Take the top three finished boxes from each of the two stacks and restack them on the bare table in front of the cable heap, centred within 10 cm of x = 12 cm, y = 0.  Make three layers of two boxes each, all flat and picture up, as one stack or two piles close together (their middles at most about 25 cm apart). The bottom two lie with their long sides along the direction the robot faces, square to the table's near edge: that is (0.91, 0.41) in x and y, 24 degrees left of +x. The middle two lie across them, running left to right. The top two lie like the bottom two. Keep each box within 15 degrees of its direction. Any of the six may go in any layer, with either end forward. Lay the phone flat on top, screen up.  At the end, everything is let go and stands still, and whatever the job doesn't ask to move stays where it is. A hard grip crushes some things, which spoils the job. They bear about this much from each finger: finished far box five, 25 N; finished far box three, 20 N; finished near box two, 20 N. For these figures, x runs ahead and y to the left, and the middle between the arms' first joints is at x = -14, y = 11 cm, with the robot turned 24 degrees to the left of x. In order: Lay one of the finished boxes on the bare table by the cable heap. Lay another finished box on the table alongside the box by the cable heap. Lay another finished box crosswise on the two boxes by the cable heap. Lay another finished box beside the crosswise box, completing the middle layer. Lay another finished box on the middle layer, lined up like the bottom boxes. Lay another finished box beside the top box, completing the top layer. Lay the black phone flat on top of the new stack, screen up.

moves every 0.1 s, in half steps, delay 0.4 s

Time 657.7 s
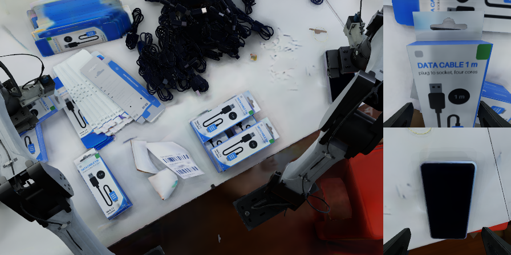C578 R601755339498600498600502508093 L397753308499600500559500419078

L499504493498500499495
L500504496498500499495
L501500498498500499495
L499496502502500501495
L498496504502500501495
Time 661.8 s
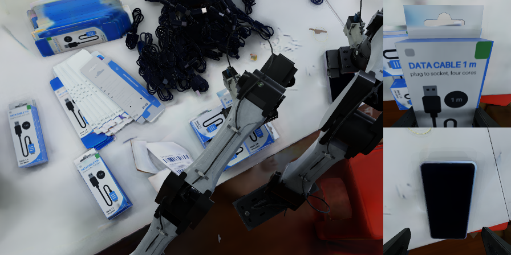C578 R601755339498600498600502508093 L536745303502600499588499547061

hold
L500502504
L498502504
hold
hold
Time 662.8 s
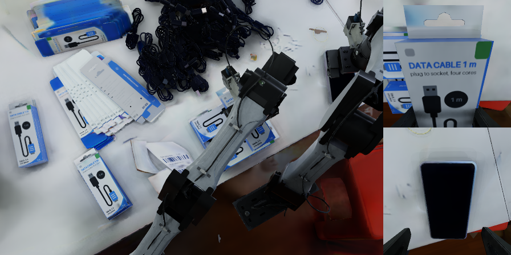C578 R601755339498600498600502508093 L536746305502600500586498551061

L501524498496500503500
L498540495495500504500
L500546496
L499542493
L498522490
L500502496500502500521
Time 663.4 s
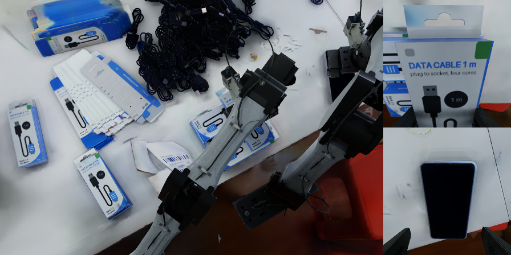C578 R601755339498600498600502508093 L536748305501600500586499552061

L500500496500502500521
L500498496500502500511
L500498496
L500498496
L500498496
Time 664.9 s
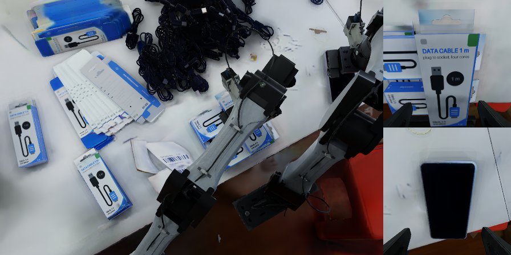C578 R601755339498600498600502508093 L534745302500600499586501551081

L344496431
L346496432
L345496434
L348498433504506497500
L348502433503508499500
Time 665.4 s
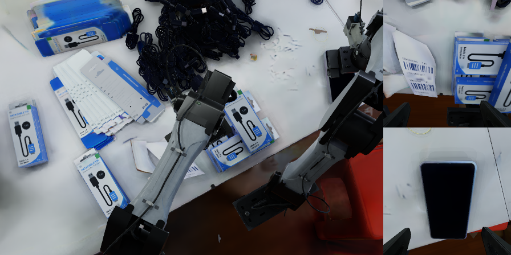C578 R601755339498600498600502508093 L503739288499600497584502555087

L349506434503508499500
L359518437503512499500
L365530438501514498500
L410538457501516498500
L450542476501516498500
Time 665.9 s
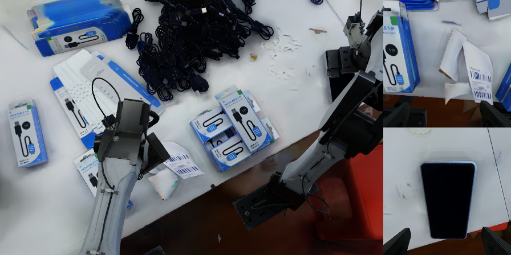C578 R601755339498600498600502508093 L469740273500600498581501559087

L485526490501516498500
L495510493501510498500
L496500498
L496498500
L496498500
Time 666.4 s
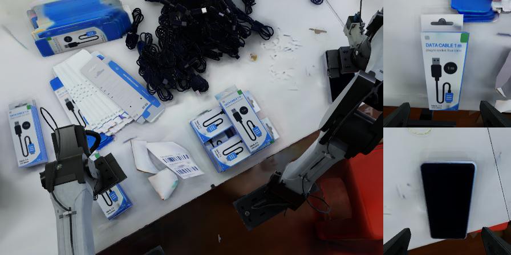C578 R601755339498600498600502508093 L448747264500600498582501557087

L496498500
hold
hold
hold
hold
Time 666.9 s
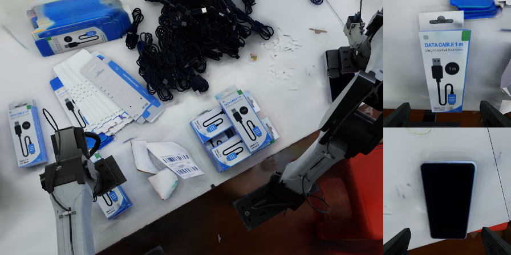C578 R601755339498600498600502508093 L448748263500600498584501554087

hold
L498514499
L496526500
L497544496
L500556496
L502552492495500497500
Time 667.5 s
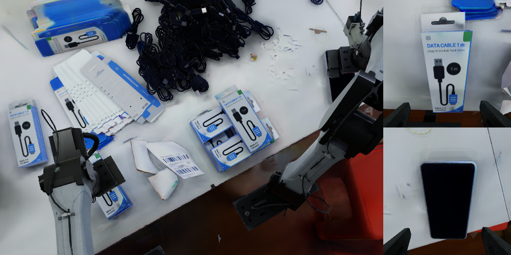C578 R601755339498600498600502508093 L447748263500600499584501554087

L504542488490500497500
L503532495492500498495
L501530503495500497495
L502522501495500497495
L502516496493500496495
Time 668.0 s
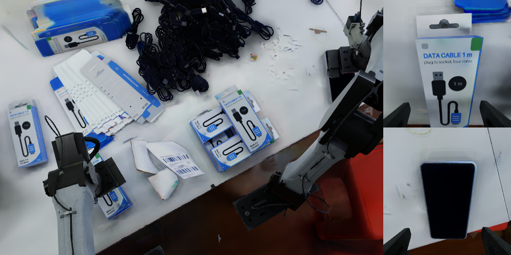C578 R601755339498600498600502508093 L447755264499600502584500555087

L502512496495500497495
L502512496494500499495
L504510497494500499495
L504510497494500499495
L501508498496498498495
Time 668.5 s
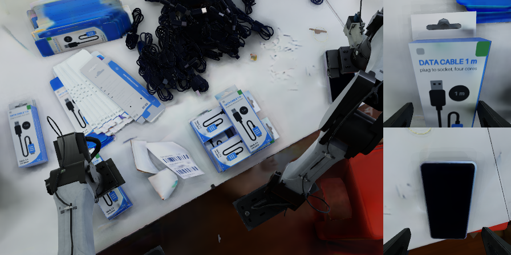C578 R601755339498600498600502508093 L446758264500600501584500555078

L501502498498498499495
L502500501500500500495
L502500501500500500495
L500500500500498500495
L500500500500498500495
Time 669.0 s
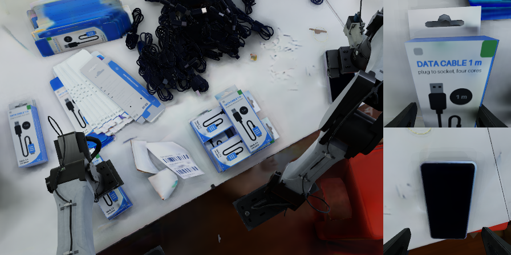C578 R601755339498600498600502508093 L446760264500600499584500555069

hold
hold
hold
L499486502500500500495
L498474504500500500495
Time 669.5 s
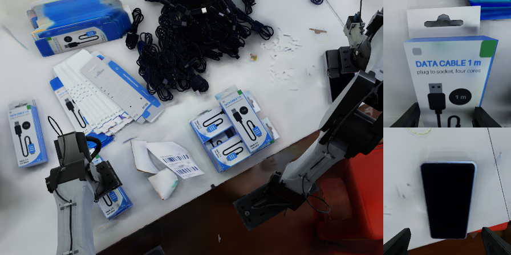C578 R601755339498600498600502508093 L446760264500600499584500555062

R502512501 L504436514502500501495
R502524501 L512402529505500503508
R503540499 L560404559512502504500
R496556491 L607420575513502505500
R495558488494498503500 L644444574510500503500
R494552486494498503500 L653460570506494501500
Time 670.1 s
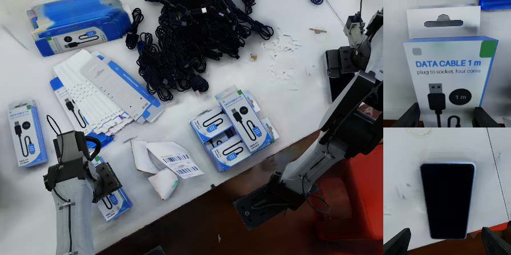C578 R602755339499600499600501508093 L447756262502600494583502555062

R496542491495500502500 L655472566504490500500
R498538495 L655474566504488500500
R498532495494500503500 L657474567504488500500
R496526491494500503500 L660476566503490499500
R496518491 L654488563504490497500
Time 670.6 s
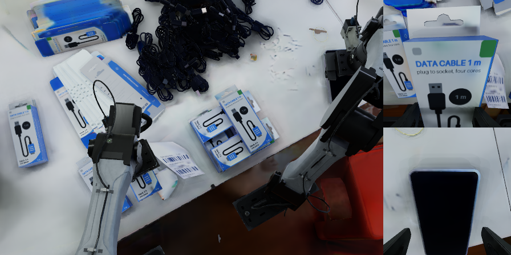C578 R602762340500600501600500508093 L473743275500600497588501548062

R497514492 L651498561505492498500
R497514492496500503495 L603516541503492499500
R497514492496500503495 L562528524503494499500
R497512494496500503494 L524516510503494499500
R498510495497500501494 L512502511505496498500
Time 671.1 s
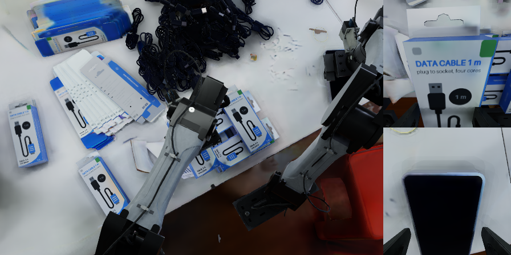C578 R602765340499600500600501509093 L506741289500600498588502548062

R499506497500500500494 L508494506
R501502498500500500494 L506494506
R501500498500500500494 L506494506
R502498501500500500494 L506494506
R500498500500500500494 L504494505
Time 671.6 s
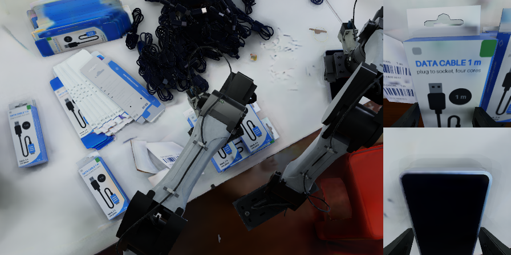C578 R602766340498600499600502509083 L516746292499600497586502551062

R502498501500500500494 L505494503
R500498500500500500495 L504494505
R502498501500500500495 L503494504
R502498501500500500507 L500494504
hold
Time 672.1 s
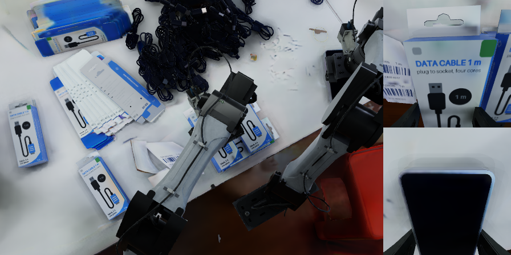C578 R602767339498600499600502509075 L516746292499600497586502552062

hold
L499510502
L500524500
L497540496
L491554486494500503500
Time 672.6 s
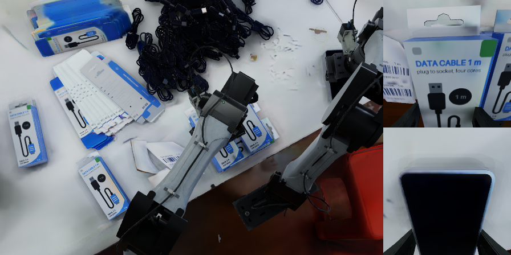C578 R602767339498600499600502509075 L517745293500600498586501551062

L489548483491500504500
L489538483491500504500
L491532484491500504520
L491528484491500504520
L491526484491500504511
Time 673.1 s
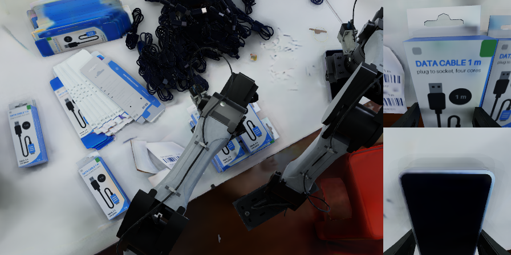C578 R602767339498600499600502509075 L518749295502600502586498551062

L491526484491500504500
L491526484491500504500
L491522486494500503500
R499486502 L497502494
R499472502 L500480500
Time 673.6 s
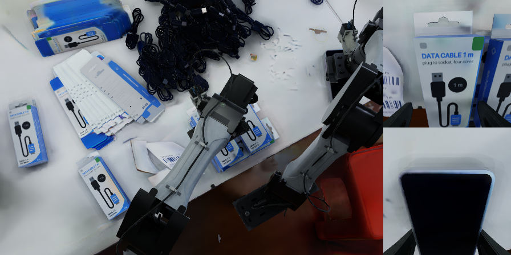C578 R602767339498600499600502509075 L518750294501600502586498551081

R503436506 L503444506
R507402513 L510410515
R503362515509502496500 L478396500507500495500
R497334514513504493500 L441400478507500495500
R447358488515522490500 L397420446505502496500
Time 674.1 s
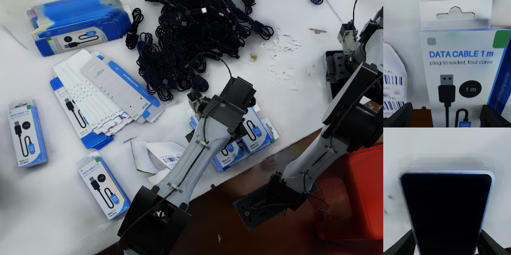C578 R602765338497600496600504509075 L516752292499600497586503551081

R403392465518540487500 L370428434508500493500
R360434435512560490500 L362446423509502496500
R341466420506572497500 L366458420507506495500
R343484412503582499500 L373468424506508497500
R348488415504588497500 L377470428506508497500
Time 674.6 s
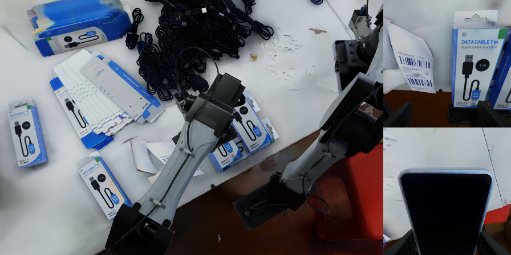C578 R599744337497600495600503504075 L506738286498600495585505552081

R350488416505592498500 L407474444506510497500
R352490413504594500500 L436478459506510497500
R353496409504598500500 L467486476505510498500
R353502406504600502500 L485490485503508499500
R362514411502596501500 L496488491503506499500
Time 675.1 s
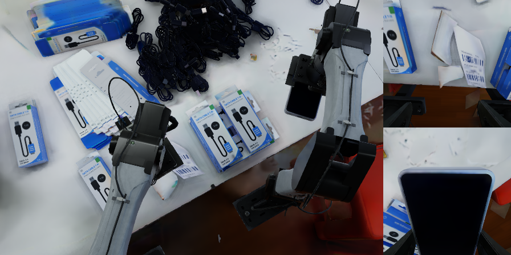C578 R567737322500600497595499467075 L478733270500600497583502555081

R372524412501590503500 L495488493
R417536434499570502500 L495488493
R454542458501552503500 L495488493
R487530477502534501500 L497488494
R498516483502520501500 L497492496
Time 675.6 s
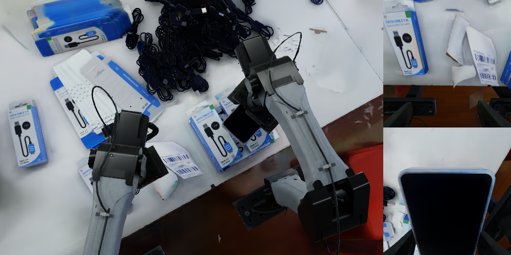C578 R536737305501600499572498430075 L473732267500600498586501551081

R500508487502510501500
R501506489
R502506488
R502506488
R500502491
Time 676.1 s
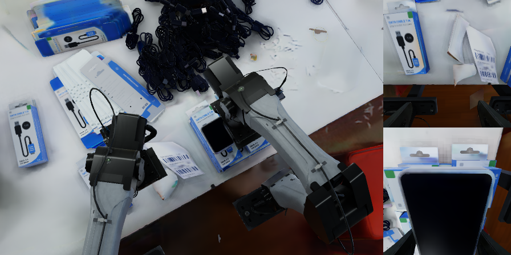C578 R527742300501600498552497414075 L472730266500600499586500551081

R500498496
hold
hold
R500512500
R500522500
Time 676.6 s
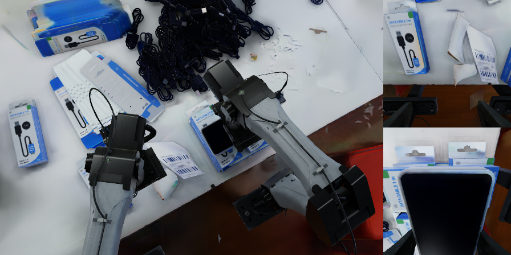C578 R528743299501600498550498414075 L472730266500600499586501551081

R501528498
R502528496
R501522498
R501518498
R501510498496500498518
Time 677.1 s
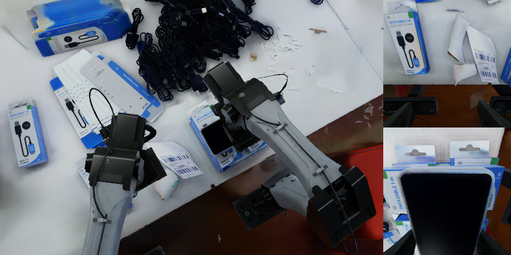C578 R527745299500600499550500414075 L472730266500600499586501551081

R501508498497500496518
R501506498497500496510
R503506499
R503506499
R503506499
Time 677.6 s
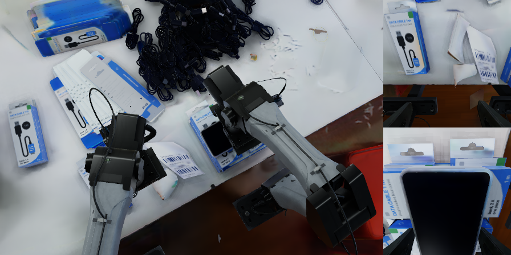C578 R527748299499600500551500414087 L472730266500600499586501551081

R502496501
R501486503
R499466506
R493450512
R490414527505500503500
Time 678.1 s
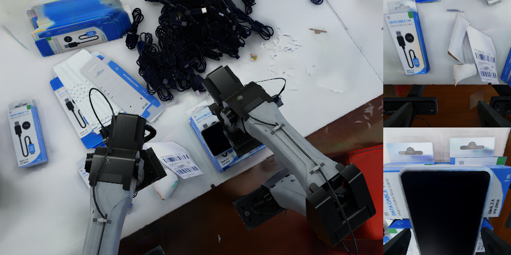C578 R527749298500600499550499414092 L472730266500600499586501551081

R493386530
R525388552507500504500
R559406568507498504500
R567440558505496503500
R553460546504488502500
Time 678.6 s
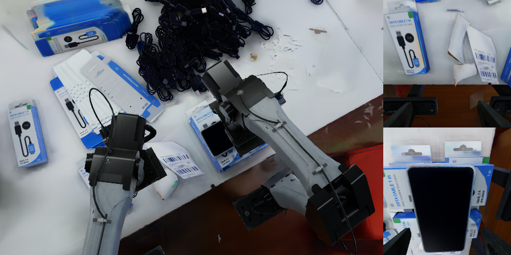C578 R527740298502600496550496414092 L472730266500600499586501551081

R530476525502486501500
R514484516502488501500
R504486509502492501500
R503486508
R503486508
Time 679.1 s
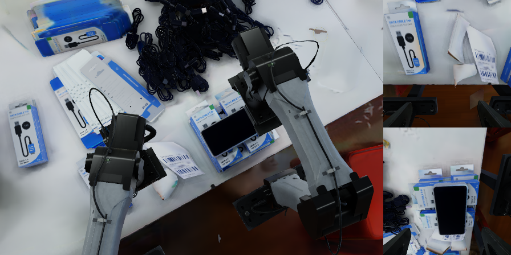C578 R537726307500600498547498412092 L472730266500600499586501551081

R503488508
R503492508
R503496504
hold
hold
